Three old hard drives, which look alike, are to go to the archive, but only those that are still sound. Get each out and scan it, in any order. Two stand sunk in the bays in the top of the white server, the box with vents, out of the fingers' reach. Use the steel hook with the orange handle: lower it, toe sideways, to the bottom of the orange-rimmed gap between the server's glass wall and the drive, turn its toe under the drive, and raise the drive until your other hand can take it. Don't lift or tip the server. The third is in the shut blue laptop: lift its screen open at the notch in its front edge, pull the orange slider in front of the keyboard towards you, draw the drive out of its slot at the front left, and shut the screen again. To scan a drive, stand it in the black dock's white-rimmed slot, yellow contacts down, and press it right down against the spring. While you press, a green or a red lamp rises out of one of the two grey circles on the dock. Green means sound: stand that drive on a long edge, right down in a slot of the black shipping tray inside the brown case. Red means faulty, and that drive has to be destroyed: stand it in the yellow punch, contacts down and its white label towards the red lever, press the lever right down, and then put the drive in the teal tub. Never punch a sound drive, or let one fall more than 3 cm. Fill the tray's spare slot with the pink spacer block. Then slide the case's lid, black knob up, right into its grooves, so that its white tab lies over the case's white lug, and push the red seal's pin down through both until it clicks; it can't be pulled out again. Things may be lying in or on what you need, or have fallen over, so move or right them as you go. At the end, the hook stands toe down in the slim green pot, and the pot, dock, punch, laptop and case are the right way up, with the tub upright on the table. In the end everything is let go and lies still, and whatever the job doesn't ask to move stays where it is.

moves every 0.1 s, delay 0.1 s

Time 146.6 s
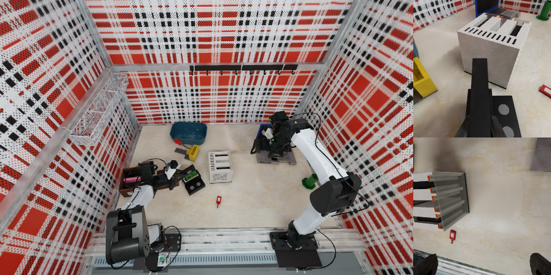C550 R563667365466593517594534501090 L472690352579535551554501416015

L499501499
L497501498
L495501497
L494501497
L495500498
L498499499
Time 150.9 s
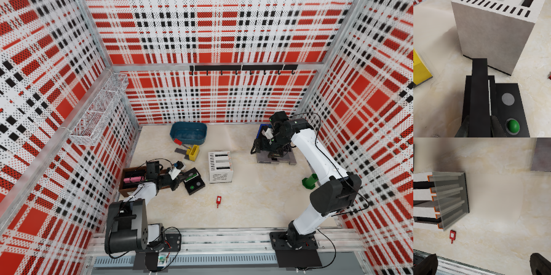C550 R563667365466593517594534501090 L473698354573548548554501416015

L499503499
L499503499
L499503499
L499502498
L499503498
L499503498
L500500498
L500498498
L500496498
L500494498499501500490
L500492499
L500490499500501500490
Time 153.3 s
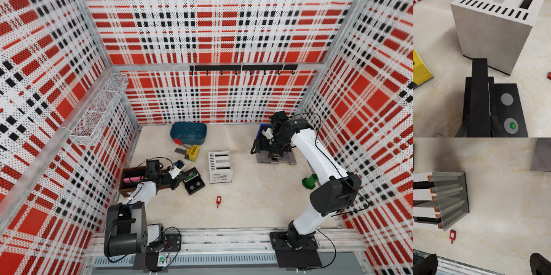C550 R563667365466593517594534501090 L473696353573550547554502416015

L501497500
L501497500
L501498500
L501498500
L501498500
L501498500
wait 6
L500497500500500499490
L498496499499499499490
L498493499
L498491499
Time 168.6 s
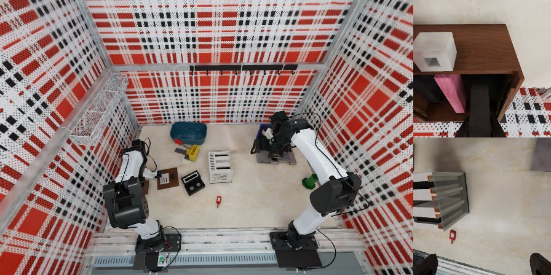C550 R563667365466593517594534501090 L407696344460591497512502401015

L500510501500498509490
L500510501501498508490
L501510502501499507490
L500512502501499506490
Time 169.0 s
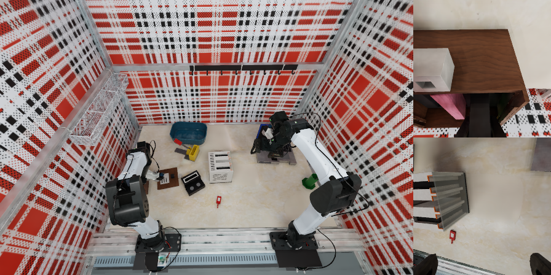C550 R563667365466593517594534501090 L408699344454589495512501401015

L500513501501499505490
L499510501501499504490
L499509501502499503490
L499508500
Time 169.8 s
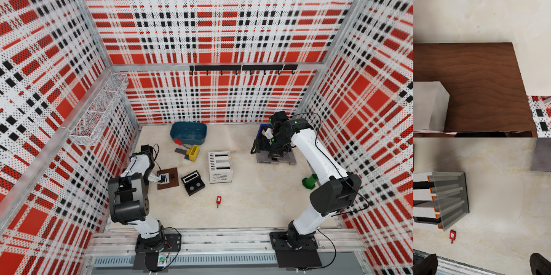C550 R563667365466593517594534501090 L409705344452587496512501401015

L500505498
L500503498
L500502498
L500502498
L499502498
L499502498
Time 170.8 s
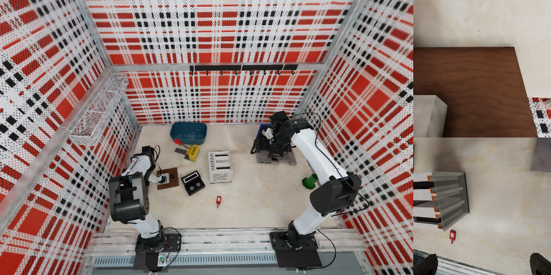C550 R563667365466593517594534501090 L409706344450587496512502401015

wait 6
R505497510501508501460 L500501499499500500514
R510494519502515502460 L500501499499500500509
R519489534504524503460 L502492493496500499507
R524485546507530504460 L504482488494501498500
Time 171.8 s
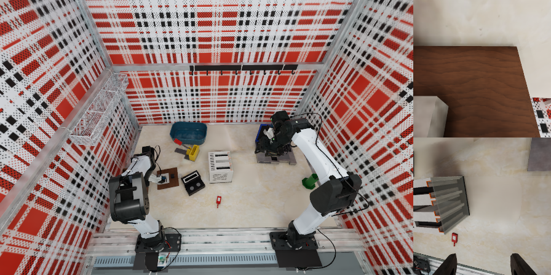C550 R565667368467592520593535493047 L408707344449586496512502401024

R532484558509536506460 L503468492495501498500
R537484565511541508478 L502455497498501499500
R541486570512544510500 L500451503502501500500
R542487572514545512500 L500455504504501500500
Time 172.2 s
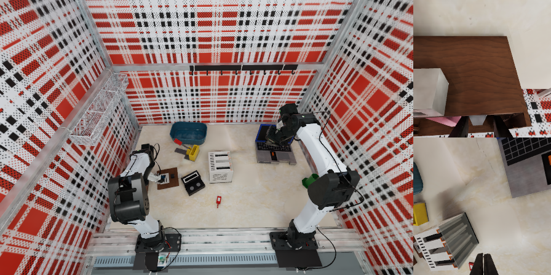C550 R576663384472589537583542463000 L409700343450586493513499401024

R543488573515545514500 L500470501
R544488574517545515500 L501481499
R544489574518544516500 L501487499
R544491573519543517500 L501488500
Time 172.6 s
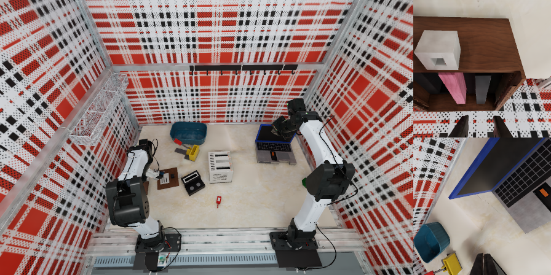C550 R589664403483581556554555436000 L408694344450586494513500401024

R543495569519540517500 L501488502
R542497566519538516500 L501488502
R536499557517532514500 L500489502
R531499549516527511500 L500492502
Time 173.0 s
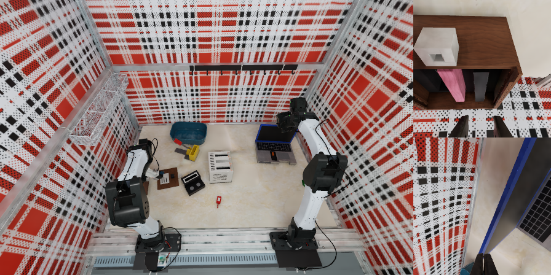C550 R601668421495573569517568429000 L408693344450586494513501401024

R523498537513519508500 L501496501
R519497528511514505500
R513493520509509503500
R509490514507506501500
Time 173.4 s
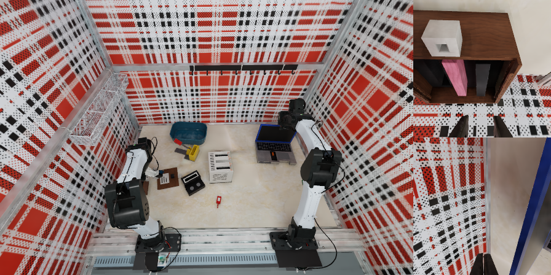C550 R607672430502568573499573432000 L408691344450586495512502401024

R506490511506504499500
R506491509505503499500
R505492509504502498500
R505493508504502498500
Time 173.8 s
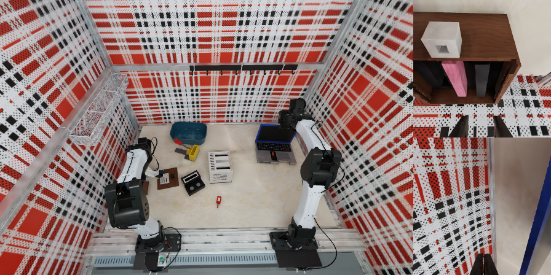C550 R608671432504566575495575434000 L409691344450587495512502401024

R504494507503502498500
R503497504
R502499502
hold
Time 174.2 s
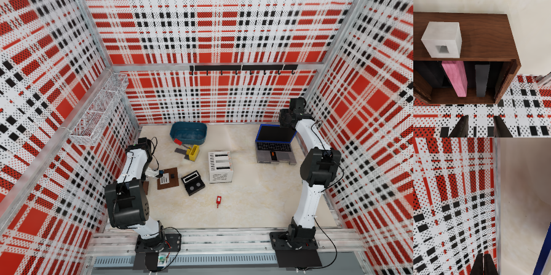C550 R609669433506564577495577437000 L409691344450587495512502401024

hold
hold
R500508506501499500500
R501516513503499500500
R501524511501499500500
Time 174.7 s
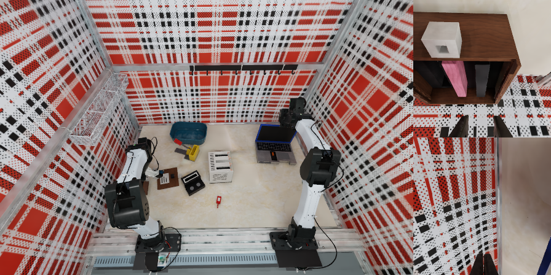C550 R609670434506563578495578438000 L409691344450587495512502401024

R500531506
R499525492
R498514483
R498502476
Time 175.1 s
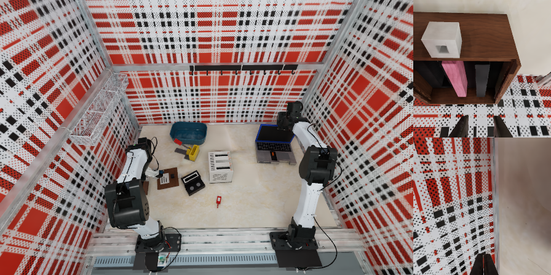C550 R610677436506562578495578438000 L409691344450587495512502401024

R497490470501499500500
R496492459
R496494453
R496496461
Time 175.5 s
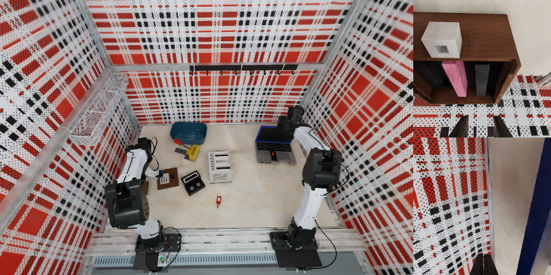C550 R609678430506561579495579439000 L409691344450587495512502401024

R496500461500499501500
R496505459
R497506463
R496510462
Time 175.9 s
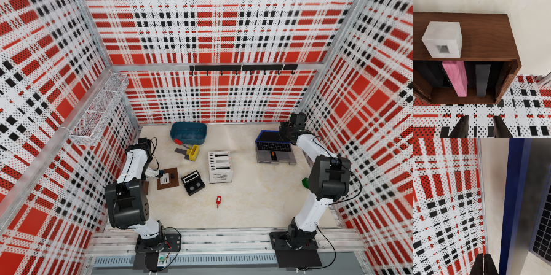C550 R608678419507560579495580440000 L409691344450587496512502401024

R496512462501498500500
R496511466
R496516466
R496517469
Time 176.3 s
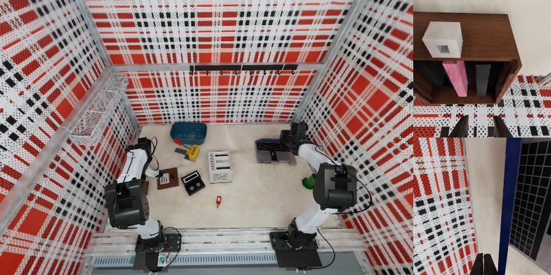C550 R608683408507562579495579439000 L409691344450587496512502401023

R496514473502498500500
R496519473
R496520476502498500500
R496519477
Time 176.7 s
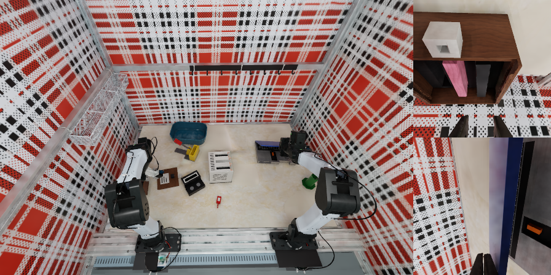C550 R607691399507562578495579438000 L409691344450587496512502401023

R496520479
R497518483502498500500
R497519485
R497519486501498501500
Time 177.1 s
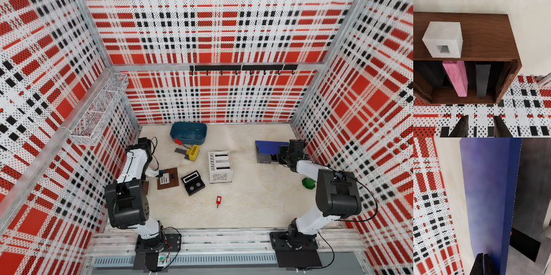C550 R607701393507563577494578437000 L409691344450587496512502401023

R497512491
R497512493
R497515493
R496519492499497501500
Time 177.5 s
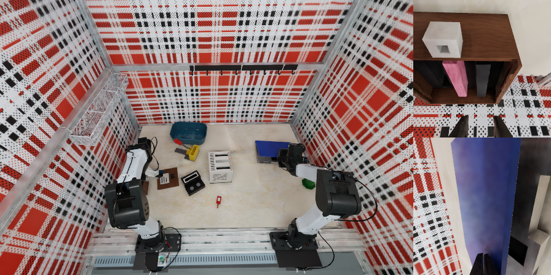C550 R607704392508561579494579439000 L409691344450587496512502401023

R496520491498497501500
R496516492498497501500
R496514492498497501500
R496513492498497501500
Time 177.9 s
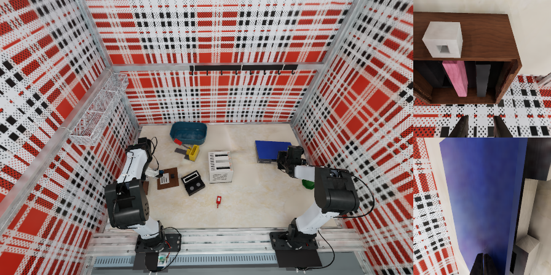C550 R607708391507562578494579439000 L409691344450587496512502401023

R495515490497497501500
R495517489496497501500
R495516489496497501500
R495514490497497501500
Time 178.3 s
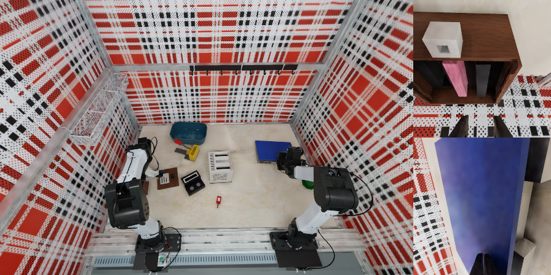C550 R607709391507562578494579439000 L409691344450587496512502401023

R495511490497497501500
R495509491497497501500
R495508491497497501500
R496509491497497501500
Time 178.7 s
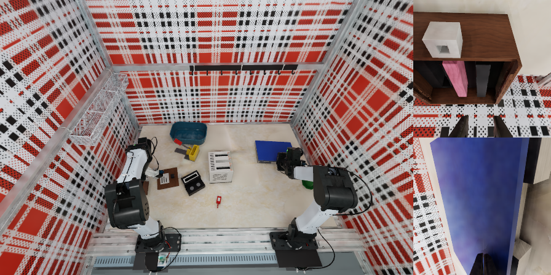C550 R607711390507562578494578438000 L409691344450587496512502401023

R496507492498498500500
R497504495
R498501498
hold
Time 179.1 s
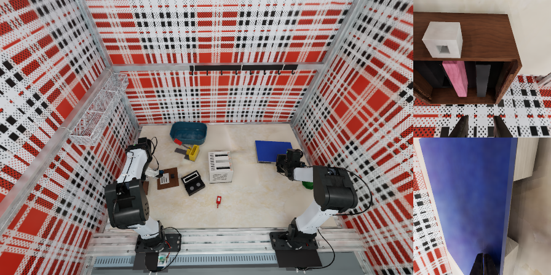C550 R606713388506564577495577437000 L409691344450587496512502401023

hold
R499492496498500501500
R499485494496500501500
R499475497498500501500
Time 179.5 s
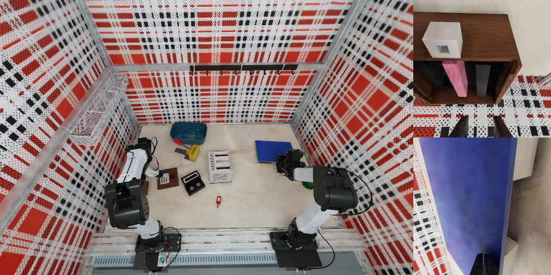C550 R606713388506565576495576436000 L409691344450587496512502401023

R500465504502500500500
R501469508504500500500
R501478507503500499500
R507491486491505497500
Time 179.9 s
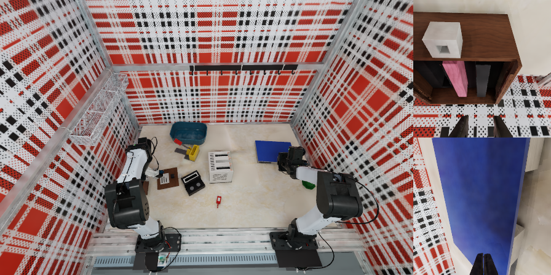C550 R606707387505565576495576435000 L409691344450587496512502401023

R513497467479510495500
R522480455474515490500
R529467449472519487500
R535454443470521482500
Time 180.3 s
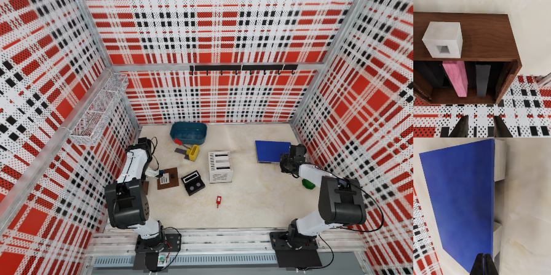C550 R609704379513576563493564424000 L409691344450587496512502401023

R538448436468523478500
R540449432466522474540
R541451429465521472540
R540458431466518471529
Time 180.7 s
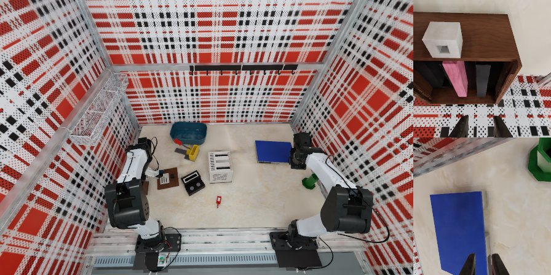C550 R617689370534584543489549414015 L409691344450587496512502401023

R538465436467515471505
R533477444470511474500
R529483452474509477500
R523486463480506481500
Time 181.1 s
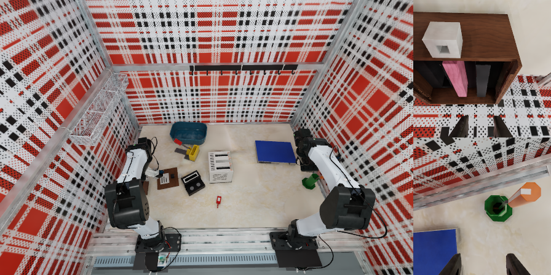C550 R628678353559580511485524404043 L409691344450587496512502401023

R519488472485505484500
R514490481490504488500
R510492486493503491500
R508494490495502493500
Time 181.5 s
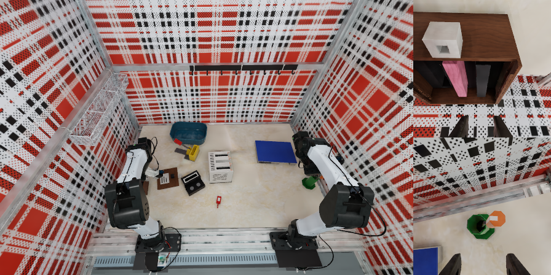C550 R631677347567574501485515402043 L409691344450587496512502401023

R507494491496502494500
R506495491496502494500
R506494492496502494500
R505495493496502495500
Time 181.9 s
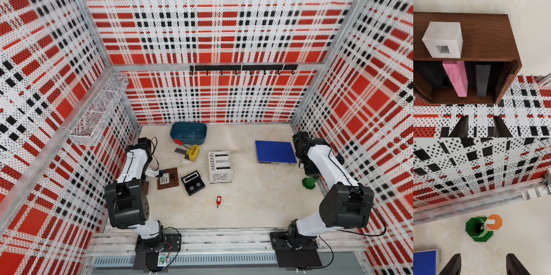C550 R632676346568573499484514402043 L409691344450587496512502401023

R504497495497501497500
R502498498
hold
hold
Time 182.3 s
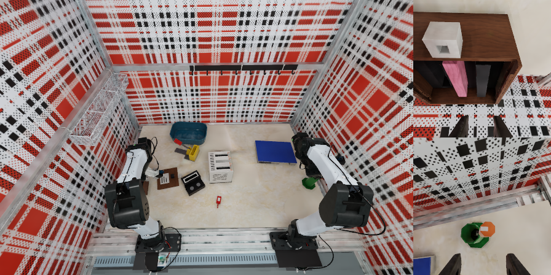C550 R633676345571570496484511402043 L409691344450587496512502401023

hold
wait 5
R502502505505503500500
R504505509510505499500
R511512506510506499500
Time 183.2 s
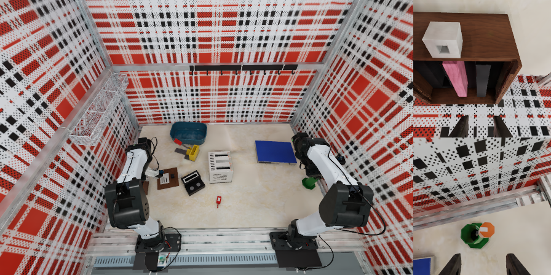C550 R633675345571570496483512402043 L409691344450587496512502401023

R518519501507506499500
R519522496503505500500
R517519498502502500500
R513515499
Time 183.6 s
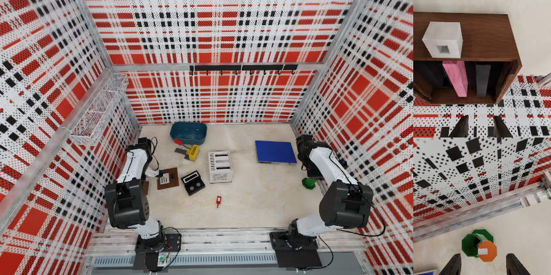C550 R638680344571570495476517404043 L409691344450587496512502401023

R511514497501500500500
R506509498
R503504500
R501502501
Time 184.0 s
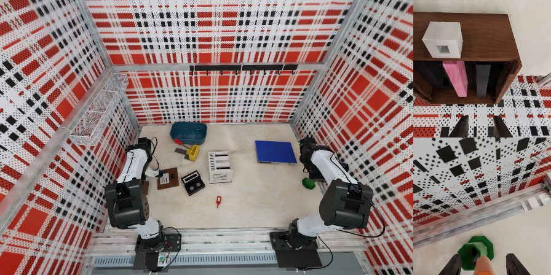C550 R642684343572570494475517405043 L409691344450587496512502401023

hold
R500502499
R500502498
R500501498500499501460
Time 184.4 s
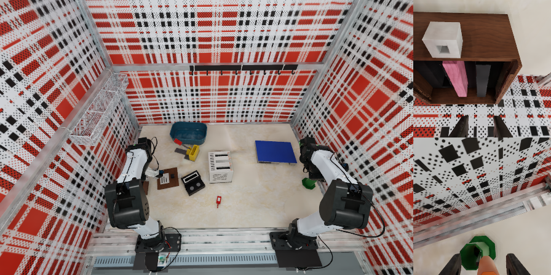C550 R642684344572569495475518405043 L409691344450587496512502401023

R500500498500499501460
R499499500501500501479
R499500500501500501488
R499501500501500501488
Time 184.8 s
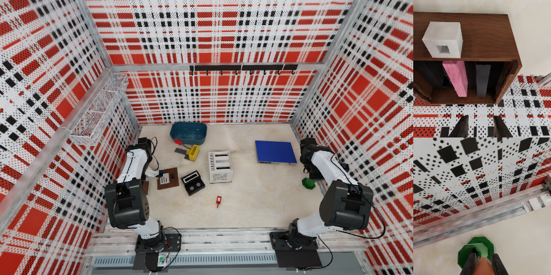C550 R642684343572569495476518405013 L409691344450587496512502401023

R499501500501500501488
R497490494498500501490
R496479487495500502490
R497466488495500501490
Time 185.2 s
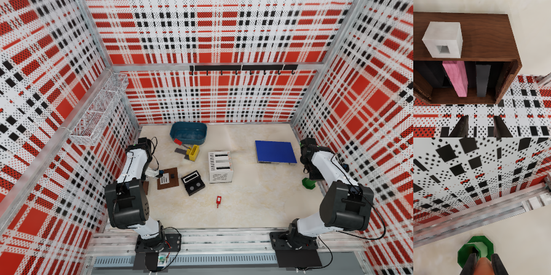C550 R642684343571570495476517404013 L409691344450587496512502401023

R498456491496500501490
R499454494497500500490
R499456494497500500490
R499462496498500500490
